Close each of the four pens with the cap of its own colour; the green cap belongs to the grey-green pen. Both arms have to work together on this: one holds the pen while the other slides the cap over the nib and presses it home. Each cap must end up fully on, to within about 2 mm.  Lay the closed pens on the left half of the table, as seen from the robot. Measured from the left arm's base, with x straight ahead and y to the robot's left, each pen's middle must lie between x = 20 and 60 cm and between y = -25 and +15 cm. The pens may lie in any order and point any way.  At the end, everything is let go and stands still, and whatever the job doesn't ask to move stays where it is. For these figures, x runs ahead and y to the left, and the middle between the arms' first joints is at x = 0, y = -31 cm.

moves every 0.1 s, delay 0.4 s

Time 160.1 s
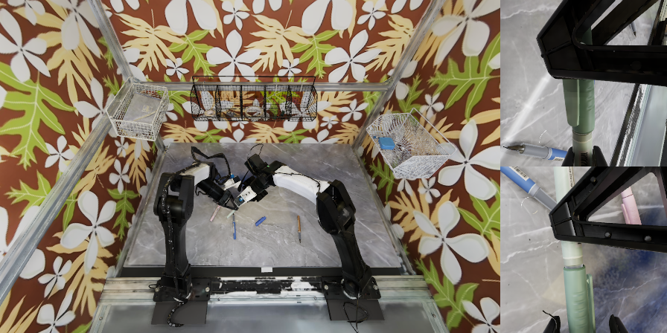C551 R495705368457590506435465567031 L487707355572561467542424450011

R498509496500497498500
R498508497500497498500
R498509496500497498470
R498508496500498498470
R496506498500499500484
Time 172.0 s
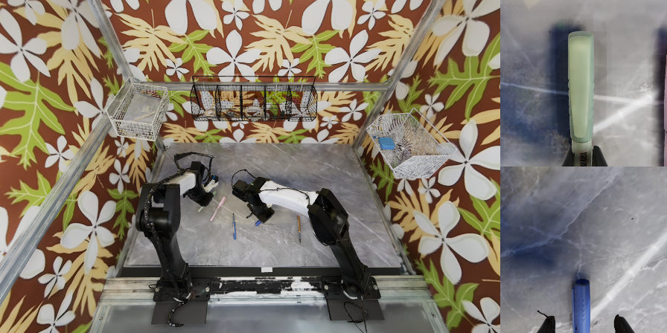C551 R516714348519597513563498423037 L449722370510599512584498446014

R497525500 L500483505
R500523500 L500484508504499499500
R501519500 L500484509504500499500
R501515500 L500484510505500499500
R502512500 L500485509505500499500
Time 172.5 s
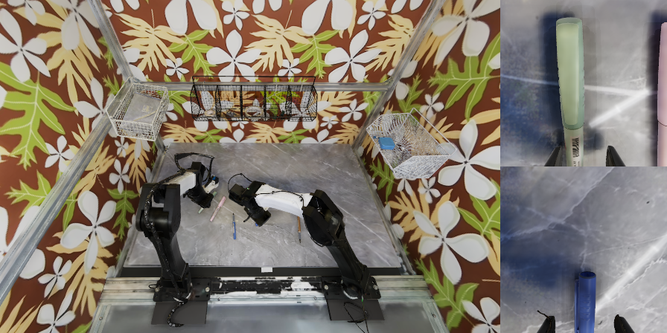C551 R512719346519597513566497425037 L449722368510599508584496446029

R503512498 L500490505503499499500
R504512497499500500500 L500496502
R504512497
R504511497498501499500
R505511496
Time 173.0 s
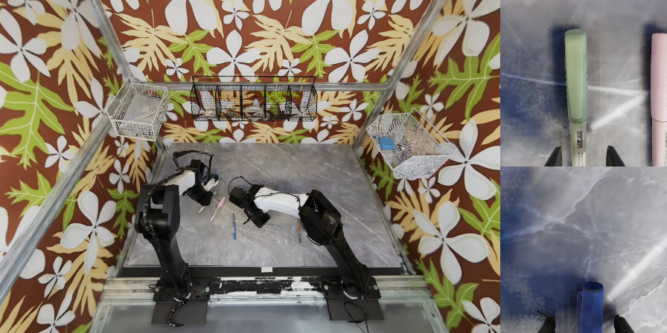C551 R512723347518597514566498425037 L450718370510599512584498446029

R505512496
R505512496498501499463
R504512496498501499463
R507511494497501498485
R507510495497501498485
R506500496498500498485 L502492499500497500500
